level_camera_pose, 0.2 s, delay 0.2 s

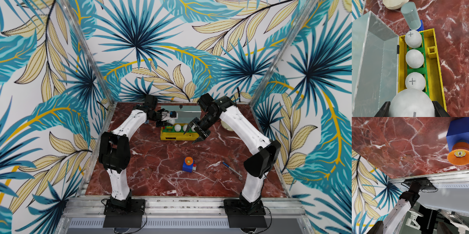R 76 631 372, -61 76 -23, 68 35 -64, 58. L -20 714 532, 72 66 21, -2 33 -95, 44. Camera 889, 1 78 62, 100 -1 0
R519658343439576477568535436058 L495678383572566521498533405044

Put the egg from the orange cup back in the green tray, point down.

R519658343439576477568535435059 L491685388563577506512498401040
